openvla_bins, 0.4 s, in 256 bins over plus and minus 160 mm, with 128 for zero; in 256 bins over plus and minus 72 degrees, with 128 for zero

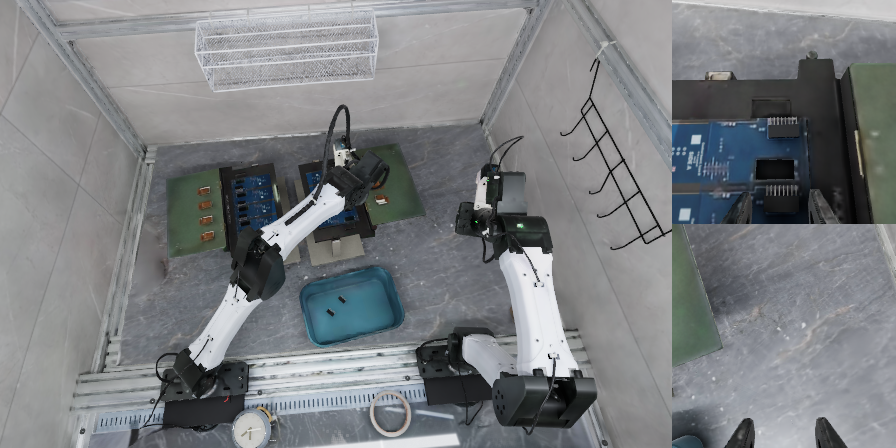R 301 -16 839, 3 -13 99, 99 14 -1, 32. L 15 -121 1016, -16 -27 95, 98 -19 11, 33. Camera 973, -1 -47 -88

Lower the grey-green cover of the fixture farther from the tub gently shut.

90 135 157 147 106 181 133 128 125 121 129 130 127 92
